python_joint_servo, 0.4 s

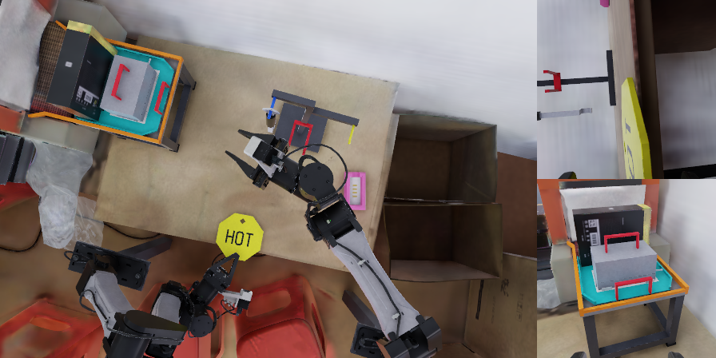R joints 47 122 105 11 -28 -4, 381 117 302, 26 96 -10, 96 -26 0, 45. L joints -99 133 28 78 -73 64, 117 76 12, 90 -42 -13, -11 7 -99, 58. Camera 290 26 1010, 6 2 -100, 28 -96 0
right.servo_j([0.815, 2.138, 1.831, 0.192, -0.493, -0.074])
right.gripper.move(0.045)
left.servo_j([-1.721, 2.317, 0.483, 1.357, -1.268, 1.114])
left.gripper.move(0.058)

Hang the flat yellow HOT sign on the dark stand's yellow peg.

right.gripper.move(0.044)
left.servo_j([-1.721, 2.317, 0.490, 1.358, -1.278, 1.111])
left.gripper.move(0.015)
